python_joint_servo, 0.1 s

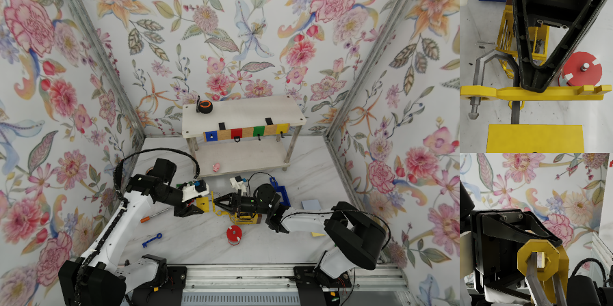R joints 49 92 37 54 -35 91, 209 85 213, 10 99 -1, -4 -1 -100, 7. L joints -13 69 63 -68 42 62, 201 146 206, 6 -69 -72, -99 -14 6, 54. Camera -110 31 878, 64 1 -77, 0 -100 -1
right.servo_j([0.856, 1.603, 0.651, 0.938, -0.607, 1.586])
right.gripper.move(0.007)
left.servo_j([-0.220, 1.205, 1.092, -1.181, 0.731, 1.076])
left.gripper.move(0.054)

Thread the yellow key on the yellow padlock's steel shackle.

right.servo_j([0.851, 1.579, 0.645, 0.943, -0.614, 1.586])
right.gripper.move(0.000)
left.servo_j([-0.217, 1.202, 1.089, -1.174, 0.733, 1.066])
left.gripper.move(0.014)
